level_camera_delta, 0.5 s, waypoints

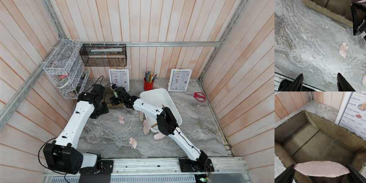R -180 775 570, -57 55 61, 76 7 65, 88. L -235 686 375, -11 97 23, 91 1 41, 58. Camera 879, -1 78 63, 100 1 0

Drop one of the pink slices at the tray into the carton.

R502503501500500500485 L500500500500500500501
